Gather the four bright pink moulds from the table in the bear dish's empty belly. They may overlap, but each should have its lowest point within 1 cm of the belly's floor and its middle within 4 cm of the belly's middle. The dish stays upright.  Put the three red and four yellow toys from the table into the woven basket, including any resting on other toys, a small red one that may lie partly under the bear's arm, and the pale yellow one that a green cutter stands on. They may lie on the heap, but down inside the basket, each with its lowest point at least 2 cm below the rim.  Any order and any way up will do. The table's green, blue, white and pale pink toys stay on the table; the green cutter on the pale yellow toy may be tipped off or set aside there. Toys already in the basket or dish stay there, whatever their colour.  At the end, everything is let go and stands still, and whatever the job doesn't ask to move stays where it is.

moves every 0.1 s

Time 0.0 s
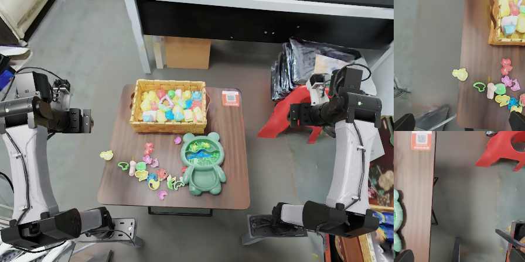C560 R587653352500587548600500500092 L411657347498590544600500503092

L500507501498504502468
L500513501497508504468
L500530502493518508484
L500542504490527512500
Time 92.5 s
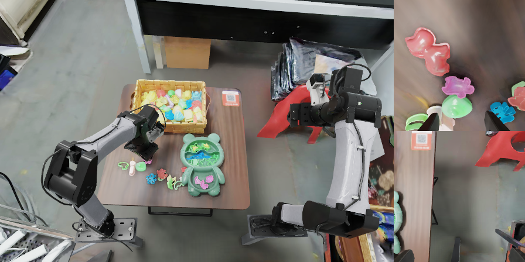C560 R587653352500587548600500500092 L454719346500600500582500443051

L497508499499500501512
L496512500
L496520502
L497527503
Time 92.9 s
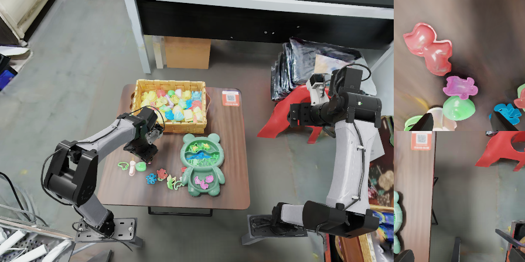C560 R587653352500587548600500500092 L453722345499600500582500443057

L498529504
L500531504
L501526504
L501522503
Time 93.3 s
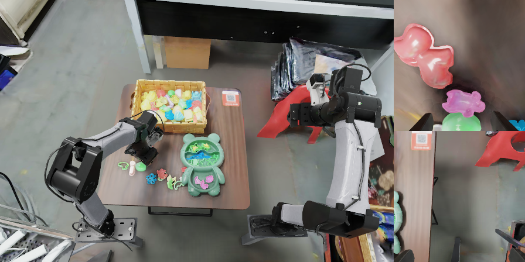C560 R587653352500587548600500500092 L452727345499600500582500443057

L501516502
L500513501
L500511500
L500511499497499501500
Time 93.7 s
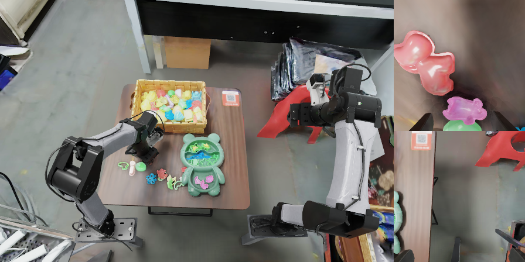C560 R587653352500587548600500500092 L453729347500600502582501443057

L499511498497499501500
L499511498497500501500
L499510498497500501500
L499510498497500501500
L499510497497500501500
L499510497497500501500
L499510497496500501500
L500510498497500501500
L500509498497500501500
L500509498497500501500
L500509498497500501500
L500509498497500501500
L500509498497500501500
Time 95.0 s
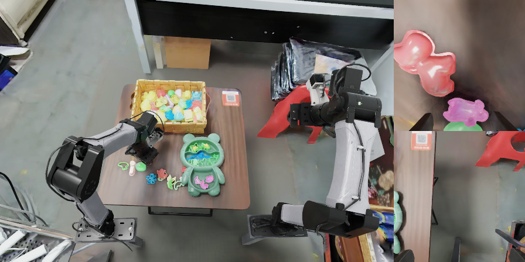C560 R587653352500587548600500500092 L452730346500600501582501443057

L500508499
L501505500
L501502500
hold
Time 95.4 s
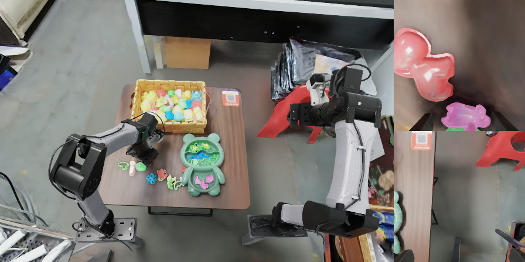C560 R587653352500587548600500500092 L452731346499600499582500443057

L501501500500500500495
L501501500499500500495
L501501500499500500494
L501501500499500500494
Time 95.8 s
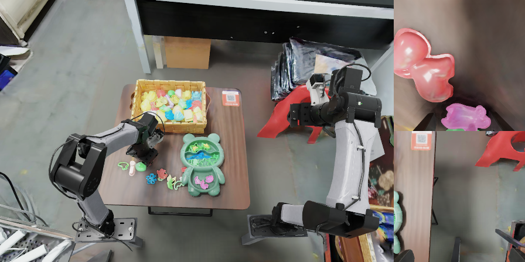C560 R587653352500587548600500500092 L452732346499600499582500443050

L501500500500499500494
L501499500500500500494
L501499500500500500494
L501499500500499500494
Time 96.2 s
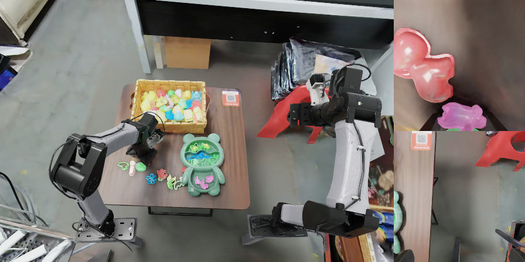C560 R587653352500587548600500500092 L452732346499600499582500443042

L501499500500499500494
L501499500500500500494
L501499500500500500495
L501499500500500500507
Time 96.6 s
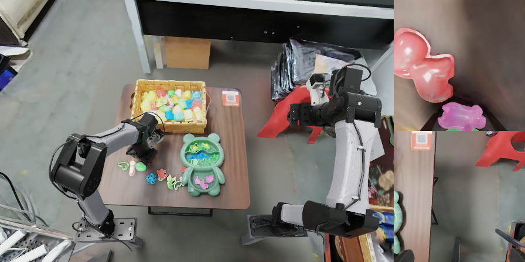C560 R587653352500587548600500500092 L452732346499600499582500443042

hold
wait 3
L501491500
L501483500
L502462500500498500500
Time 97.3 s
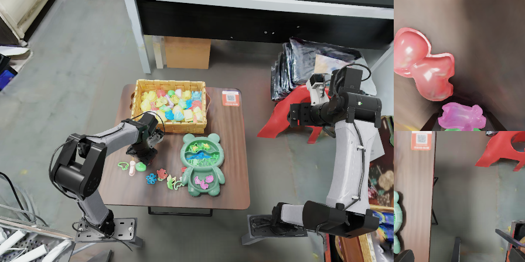C560 R587653352500587548600500500092 L452730346499600498582500443042

L504442499
L524435491501490499500
L543437480500482500500
L561457467497474500500
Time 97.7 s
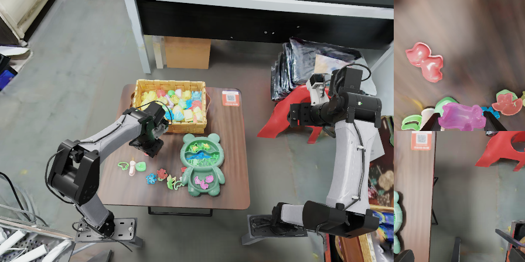C560 R587653352500587548600500500092 L463713347501600503585500448042

L566473462496467501500
L566489463495461502500
L567501466495458502500
L567511470496457502500
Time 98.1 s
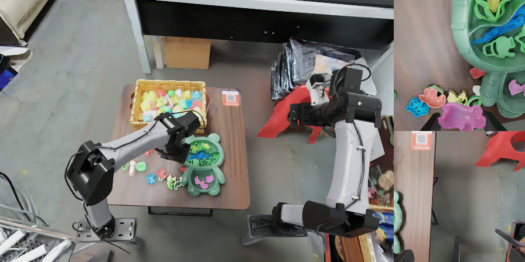C560 R587653352500587548600500500092 L488710337501600501596499472042

L567515472497457502500
L557527477498462501500
L547537481498466501500
L527542489499475501500
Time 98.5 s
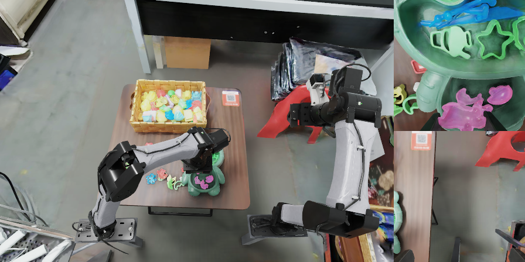C560 R587653352500587548600500500092 L506720328497600498600503502042

L518540498500482499500
L512527503501489497500
L506520501501493497500
L503513499500496498500
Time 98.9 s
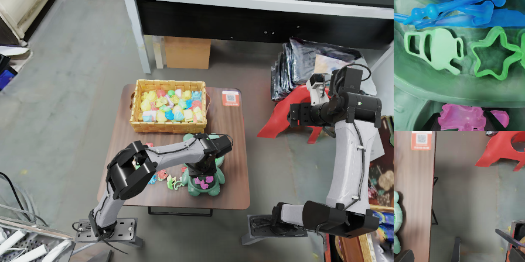C560 R587653352500587548600500500092 L509727329499600498599501512042

L501510499500497499500
L500509499
L500509499
L500509499
L500509499
L500509499
L499509499
L500506498
L499502497
L499503496
L500504495
L500505496
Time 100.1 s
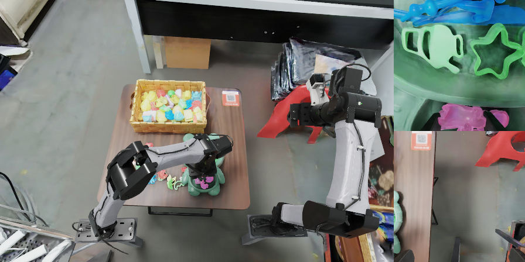C560 R587653352500587548600500500092 L509728328499600498599501513042

L500505497
L499504498
L500503498
L500502498
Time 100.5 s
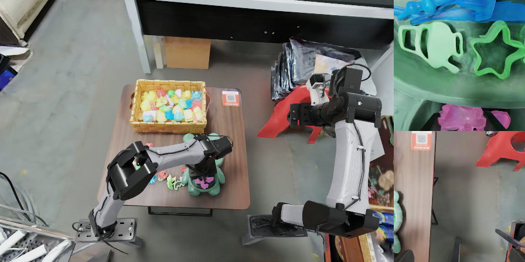C560 R587653352500587548600500500092 L509728328499600498599501513042

L499502498
L499502498
L499502498
L499502498
L499502498
L500501498
hold
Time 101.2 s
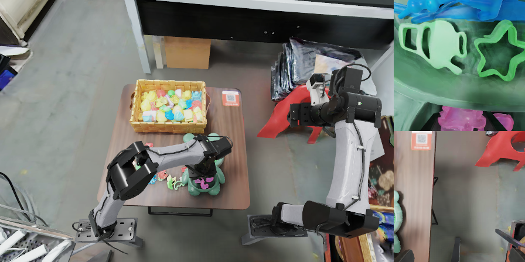C560 R587653352500587548600500500092 L509729328499600498599501514042

hold
hold
hold
hold
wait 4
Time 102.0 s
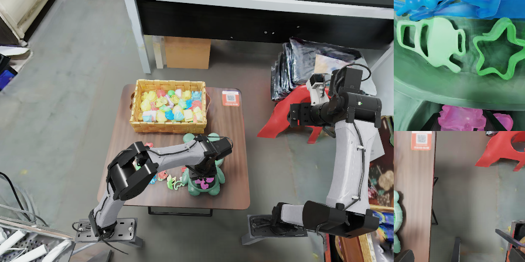C560 R587653352500587548600500500092 L509729328500600498599501514042

L499499500500500500514
L499499500500500500508
hold
hold
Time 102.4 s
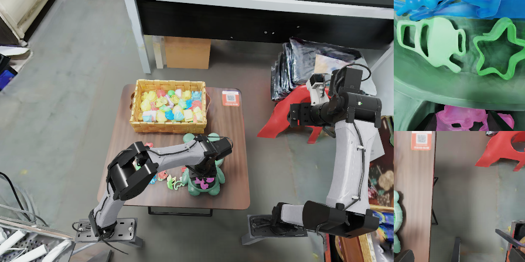C560 R587653352500587548600500500092 L509729328499600498599501514050

hold
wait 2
L502491501
L503483502
L500463502
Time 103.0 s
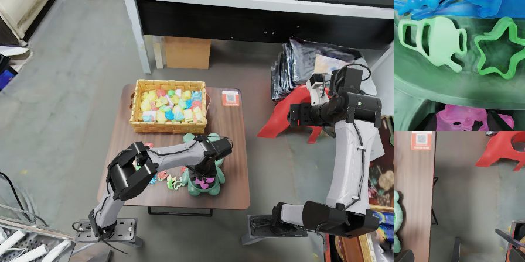C560 R587653352500587548600500500092 L509728328499600498599501514050

L497444501500499500500
L469446497500494500500
L441456493500488500500
L422477489499485502500
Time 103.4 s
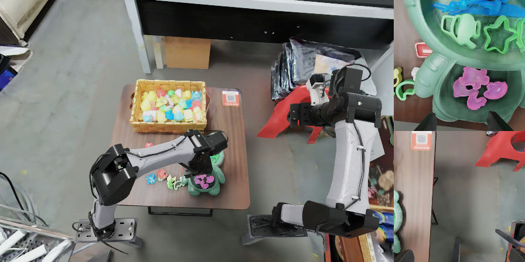C560 R587653352500587548600500500092 L501715326502600500598498519050

L421494492498483503500
L442509496498486502500
L461517499500490501500
L484515504501494498500
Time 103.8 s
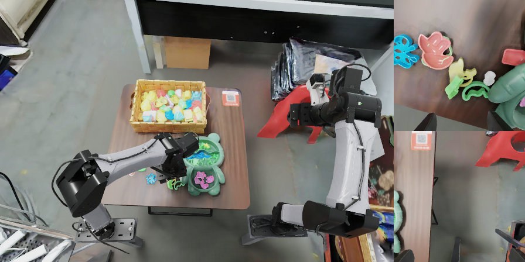C560 R587653352500587548600500500092 L481716322497600496595504532050

L497510507502497497500
L504503509503498496500
L505500508503499497500
L502499505502499498500
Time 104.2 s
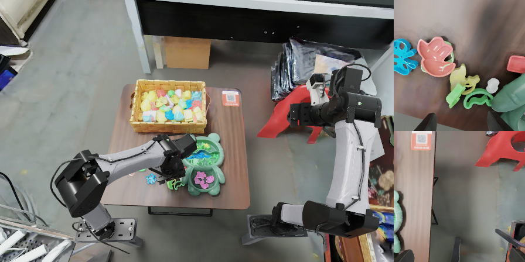C560 R587653352500587548600500500092 L480719323498600497594503533050

L501498505
L500498504
L500498504
L500498504
L500498504
L500498504
L500498504
L500498503
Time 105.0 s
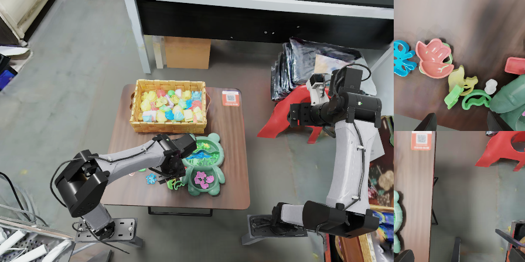C560 R587653352500587548600500500092 L480719323499600498594502534050

L500498502
L500498501
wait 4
L499506502500497500500
L499512502500495500500
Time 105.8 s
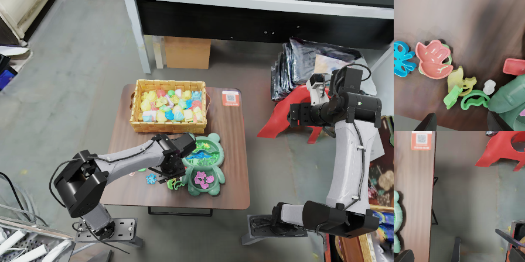C560 R587653352500587548600500500092 L480719324500600498594501535050

L498521502500492500500
L498527502500491500500
L500529503500492500500
L501529503500494501500
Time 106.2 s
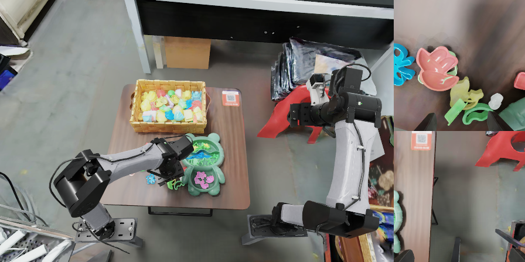C560 R587653352500587548600500500092 L479725324501600499591499542050

L503526503499497501500
L501522501
L501516501
L499513500
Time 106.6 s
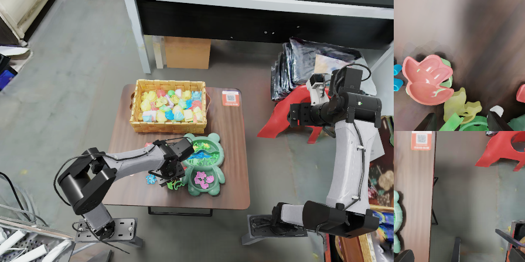C560 R587653352500587548600500500092 L480728325502600500590498544050

L499512499498500502500
L498511498498500503500
L497511497497500503500
L496511497497500503500
L496511497497500504500
L497511497497500503500
L497511497497500503500
L497511497497500503500
L497511497497500503500
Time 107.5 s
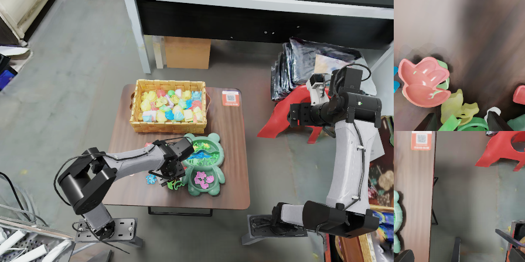C560 R587653352500587548600500500092 L480729326503600501590497544050

L497511497497500503500
L497509497498500503500
L498505498
L499502499
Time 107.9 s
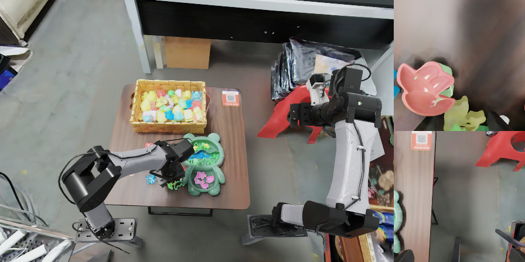C560 R587653352500587548600500500092 L479731325500600499590500544050

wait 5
L500501499500500501495
L500501499500500501495
L500500499500500500494
L500499500500500500494
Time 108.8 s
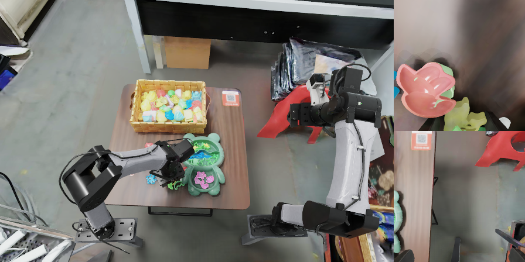C560 R587653352500587548600500500092 L479731325500600498589501545043

L500499500500500500494
L501499500500501500494
L501499500500501500494
L501499500500501500494
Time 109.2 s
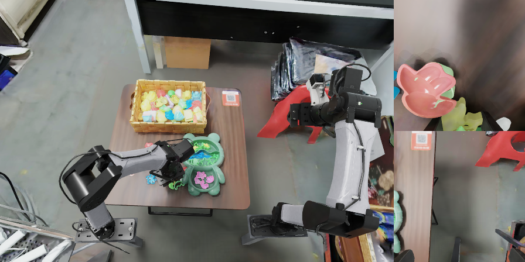C560 R587653352500587548600500500092 L479732325500600498589501545037

L501499500500501500494
L501499500500501500495
L501499500500501500495
L500499500500501500507
hold
